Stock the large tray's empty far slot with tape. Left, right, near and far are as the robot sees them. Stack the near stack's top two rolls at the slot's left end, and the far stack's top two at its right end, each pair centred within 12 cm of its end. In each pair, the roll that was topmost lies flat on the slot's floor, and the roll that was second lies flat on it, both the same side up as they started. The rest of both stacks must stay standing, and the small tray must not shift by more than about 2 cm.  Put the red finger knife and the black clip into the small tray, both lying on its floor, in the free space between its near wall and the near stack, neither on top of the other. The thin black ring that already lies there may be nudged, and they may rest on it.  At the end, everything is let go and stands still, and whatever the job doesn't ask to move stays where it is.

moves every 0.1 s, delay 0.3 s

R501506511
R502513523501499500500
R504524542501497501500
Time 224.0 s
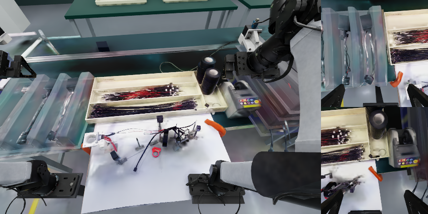C554 R566579340500590544600499502095 L385579339500589545600500501094

R505532556502497501500
R505535568504495501500
R503535574505494501500
R503533577507494501500
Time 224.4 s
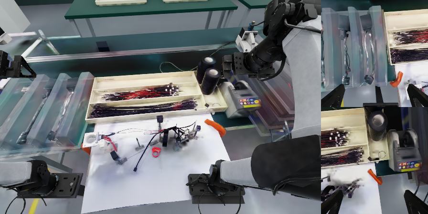C554 R567585346500590543600499502095 L385579339500589545600500501094

R502532578508493501500
R502525575509493501500
R502518573510493500500
R500510560510494500500
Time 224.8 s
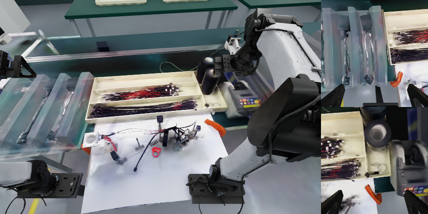C554 R570600366497591541600501506095 L385579339500589545600500501094

R498506547508495501500
R497499529506496501500
R496494518505497501500
R496493510504497501500
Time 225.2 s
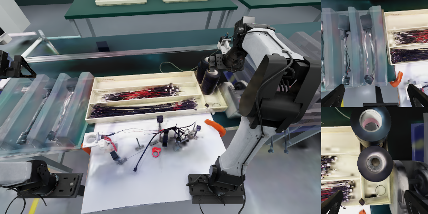C554 R571610384495590544600501509095 L385579339500589545600500501094

R495494507503497501500
R495494506503497501500
R496494506503497501500
R496495505503498501500
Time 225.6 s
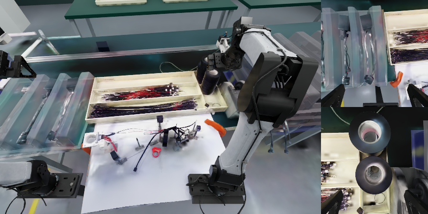C554 R572612390495589546599500511095 L385579339500589545600500501094

R497497504
R498499502
hold
hold
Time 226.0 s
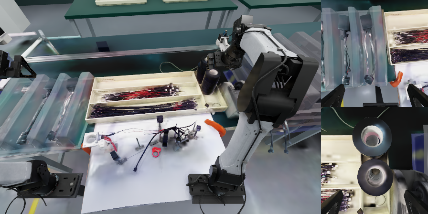C554 R571610391493587548599501512095 L385579339500589545600500501094

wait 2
R501511505
R501522511500499500500
R502530513
R501535511
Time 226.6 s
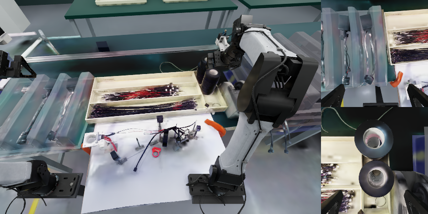C554 R570610392493587549599501513095 L385579339500589545600500501094

R500534506
R500530504
R500520501
R500514500
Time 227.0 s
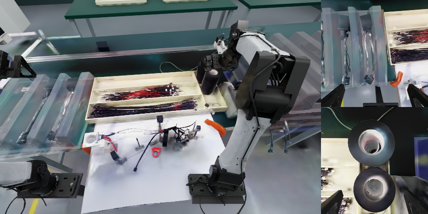C554 R571617396492587550599501514095 L385579339500589545600500501094

R499510498
R499510497
R499510496
R499511495
